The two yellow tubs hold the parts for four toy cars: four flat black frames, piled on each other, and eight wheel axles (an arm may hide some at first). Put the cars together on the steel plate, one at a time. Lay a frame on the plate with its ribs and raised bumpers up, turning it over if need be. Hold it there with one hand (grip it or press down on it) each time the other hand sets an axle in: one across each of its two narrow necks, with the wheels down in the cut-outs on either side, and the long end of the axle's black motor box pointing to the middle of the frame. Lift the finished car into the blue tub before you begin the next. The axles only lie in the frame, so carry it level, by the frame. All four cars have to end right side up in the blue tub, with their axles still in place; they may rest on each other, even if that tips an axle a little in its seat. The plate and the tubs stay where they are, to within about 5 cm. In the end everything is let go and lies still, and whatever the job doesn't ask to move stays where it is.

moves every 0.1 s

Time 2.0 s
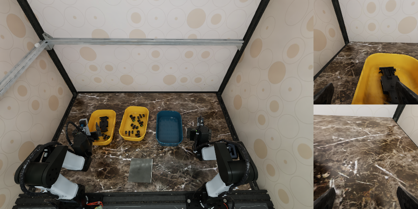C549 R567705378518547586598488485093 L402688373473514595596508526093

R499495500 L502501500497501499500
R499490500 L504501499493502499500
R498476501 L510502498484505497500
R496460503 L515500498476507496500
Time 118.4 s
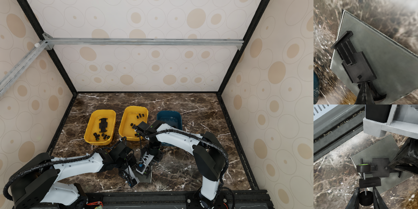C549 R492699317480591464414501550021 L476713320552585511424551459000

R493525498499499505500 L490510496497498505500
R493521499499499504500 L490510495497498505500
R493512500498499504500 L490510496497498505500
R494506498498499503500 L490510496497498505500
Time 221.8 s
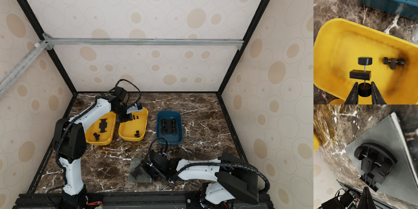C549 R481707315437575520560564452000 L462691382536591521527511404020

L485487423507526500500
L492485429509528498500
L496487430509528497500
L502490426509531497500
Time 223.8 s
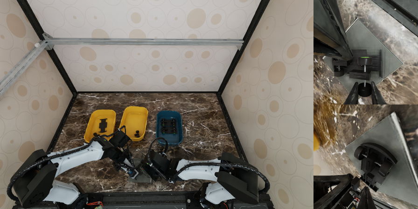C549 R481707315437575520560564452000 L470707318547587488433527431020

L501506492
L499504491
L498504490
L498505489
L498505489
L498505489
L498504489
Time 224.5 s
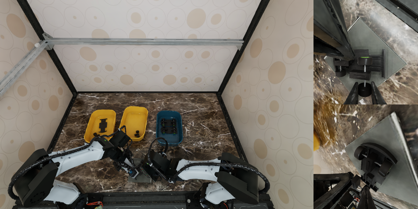C549 R481707315437575520560564452000 L471708318548587489433528431020

L498504489
L498503491
L499502492
L499502492
R500502500 L499502493
R500503500 L499502493
R501507500 L499502493
R501511500 L499502493
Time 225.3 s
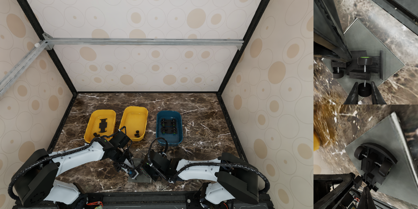C549 R481706315437575521560564452000 L471708318548587488433528431020

R501516500 L499502493
R502522500 L499502493
R504526498 L499502493
R505525498 L499501494
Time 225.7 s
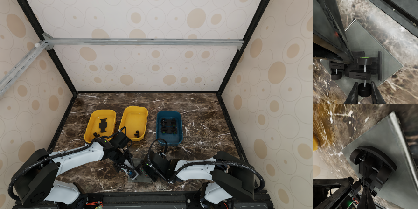C549 R480710315437575521560564452000 L471709317547587487432527432020

R504519499 L500500495
R503515499 L501500496
R504513499 L501501495498499499500
R505512499 L501502495
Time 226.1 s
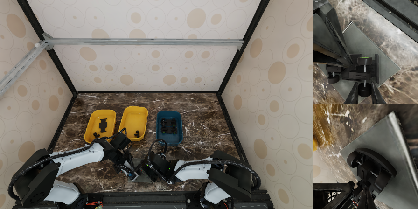C549 R480711315436574521559565453000 L471709315547587486431526432020

R507515498498500497500 L502503496
R509517497498500496500 L502504498
R512520495497500494500 L502503499
R514522494497500493500 L502502501
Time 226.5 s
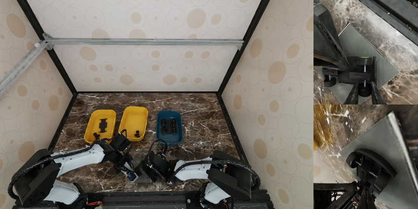C549 R480711315436574521559565453000 L471711314548587485432526432020

R516524494496500492500 L502501501
R517525493496500492500
R516524494496500492500
R515521494497500493500
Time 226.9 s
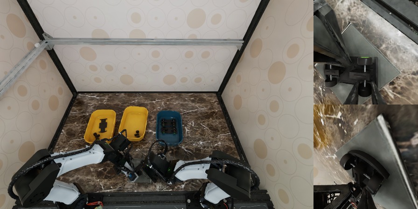C549 R481713315437575520561563452000 L471710315548586486432527432020

R513519495497500494500
R512518495497500495500
R512518495497500495500
R512518496497500495500
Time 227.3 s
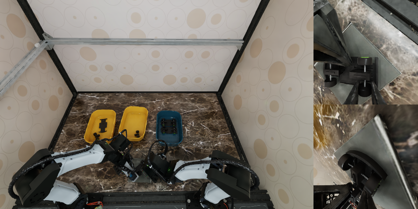C549 R481713314438576520561563452000 L471711315548586486433526431020

R512518496498500495500
R512517496498500495500
R512517496498500495500
R511517496498500495500
R511517496498500495500
R511517496498500495500
R511517496498500495500
R511517496498500495500
R510515496498500495500
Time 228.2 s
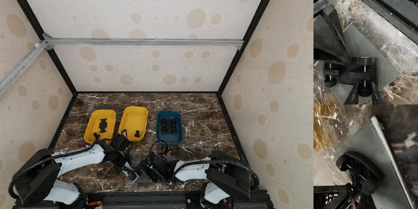C549 R481713314438575520561563452000 L471711315548586486433526431020

R510515496498500495500
R511515496497500494500
R512515496497500494500
R512515496497500494500
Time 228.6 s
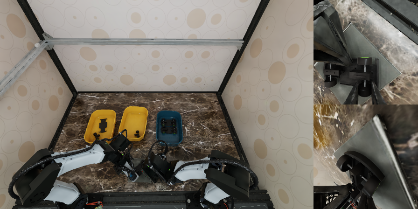C549 R481713315437575520560564452000 L471711315548586486433526431020

R512515495497500494500
R512515494497499494500
R511515495497499494500 L499500500
R512515495497500494500
R511515494497499494500 L498500501
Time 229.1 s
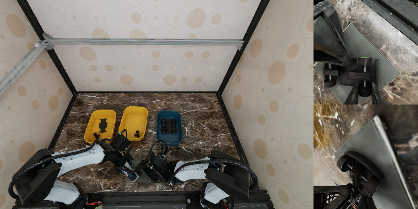C549 R481713315437575521560564452000 L471711314548586486433526431020

R512515494497499493500 L498500502
R512515495497500493500 L498500502
R512515495497500493500 L499500501
R512515495497500493500
R512515495497500493500
R512515495497500493500 L498500502
R512515495497500493500 L498500502
R512514495497500493500
R512514495497500493500
R512514496497500493500
R512514495497500493500
R512514495497500493500
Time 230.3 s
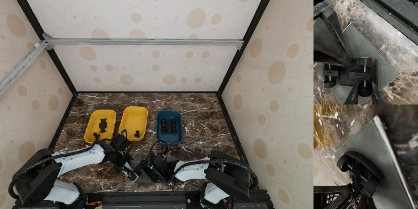C549 R481713315437575521560564452000 L471711314548586485432526431020

R512515495497500493500 L498500502
R512514496497500493500 L498500502
R512514496497500493500 L498500501
R512514495497500493500
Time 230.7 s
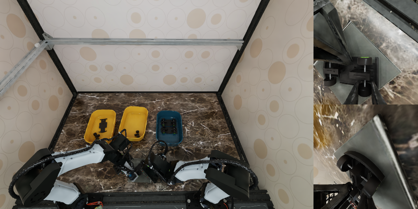C549 R481713315437575521560564452000 L471711315549586486433527431020

R512515495497499493500
R512514495497500493500
R512514495497500493500
R512514495497499493500
R512514495497500493500
R512515495497500493500
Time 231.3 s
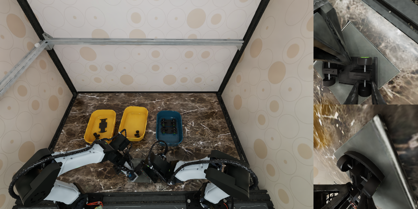C549 R481713315437575521560564452000 L471711315548586485432526431020

R512514495497499493500
R512514495497500493500
R512514495497500493500 L501499501499500500514
R512514495497499493500 L501499501499500500510
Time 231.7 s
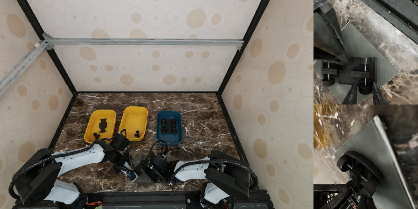C549 R481713315437575521560564452000 L470711315548586485432526431027

R512514495497500493500 L501499501500500500506
R512515495497500493500
R512515495497499493500
R512514495497500493500
R512514495497500493500
R512514495497499493500
R512514496497500493500 L500498501
R512514495497500493500 L500497501
R509512495497499495500 L499493500
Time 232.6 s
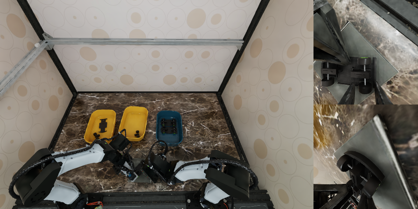C549 R481713315437575521560564452000 L470711314548586484432525430030

R507509497498499496500 L499489500
R505504498499499498500 L500483501
R501499498500499500500 L500478501
R499492500501499502500 L498473501502498498500
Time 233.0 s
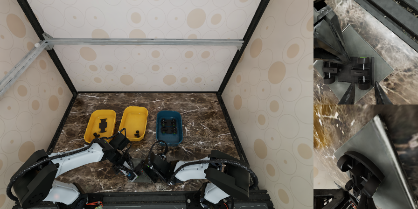C549 R481713315437575521560564452000 L470708314547586483432524430030

R497486501502499504500 L495471500502497499500
R496480502502499505500 L488473506500489501500
R495475502503499507500 L481475512498480503500
R494468502503499508500 L471481524496466505512
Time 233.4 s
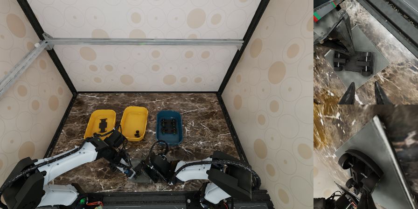C549 R482713314437575521560564452000 L467701315549586486437524426030

R494464502503499508500 L464485532494455507512
R495464502505496505514 L459488540494447508514
R495464502506494503506 L457490543493442508508
R493466503512485498500 L458490543494442506512
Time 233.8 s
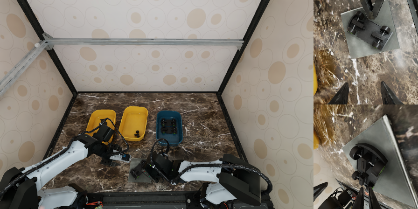C549 R483707314436574521562565456006 L454698326545589504484513402051

R492467504518477495500 L459490543495443505508
R492473505524467489510 L459489544496443503512
R493478504528459486510 L457487547497442502508
R493483503529455485512 L455487549499440501513
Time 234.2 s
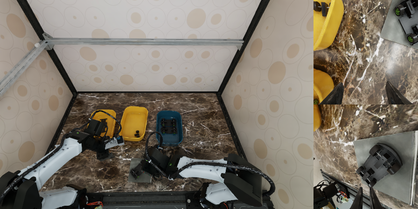C549 R482702315440578518578562489013 L442696337535592520538505408066

R494489502528453484506 L454488550499440500509
R496492501526450483510 L454489550501440499513
R495491502526447483508 L453488552502441498508
R494489503525444485511 L455487552505444498511
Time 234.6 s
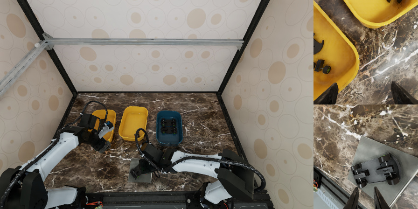C549 R482703316450586512582542540026 L428695348520593530582501442081

R495489501524443486507 L457487551507447497507
R496491500521441488511 L462491545508454498509
R497491500520441489508 L465493541508459498505
R497491500517442490510 L474495533508470499500
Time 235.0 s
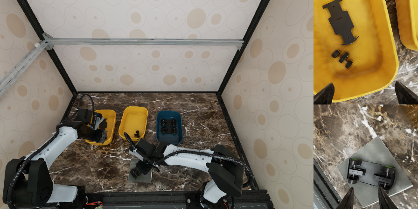C549 R481703317461592505551518584039 L419695358509593536598498481091

R497490499515443492506 L481495527508478500500
R496490499512442493510 L487493520508486502500
R497491499511441494508 L490492517508491502500
R498491498509439495511 L491491515508493503500
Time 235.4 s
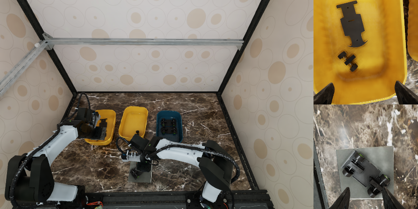C549 R481703318469595498508504600050 L417696360506593537600497492091

R499491497507438496508 L492492514507495503500
R499493496504442497509 L492492513506495503500
R500496496503446498506 L492493512506496503500
R502499494500458499505 L492492512506496503500
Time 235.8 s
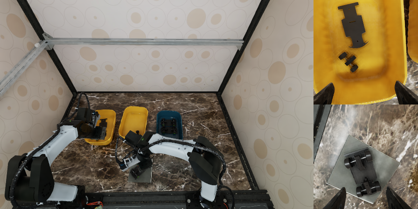C549 R480703319479597491454499589062 L417696361505592538600497493091

R502500494499468500500 L492492512506496503500
R500499495498480502500 L492493512506496503500
R498498496498488503500 L492492512506496503500
R497496497497494503500 L492493512506496503500
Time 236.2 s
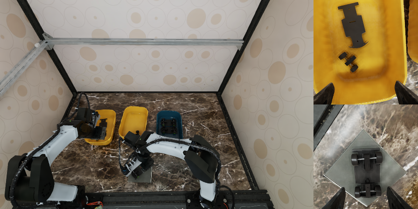C549 R481706318484598487432499574063 L417696361505592538600497493091

R497495497497497503500 L492493512506496503500
R497495497497499502500 L492493512506496503500
R497495497497499502500 L492493512506496503500
R497495497497500502500 L492492512506496503500
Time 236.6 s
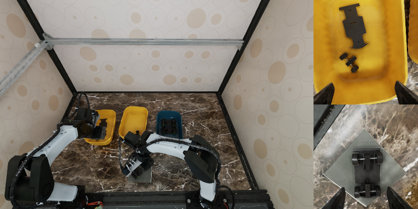C549 R481706318484598487431499573063 L417696361505592539600497494091

R497495497497500502500 L494493511505497503500
R497495497497500502500 L495494508504498502500
R497495497496500502500 L497495507504499501500
R497495497497500502500 L497495506503499501500
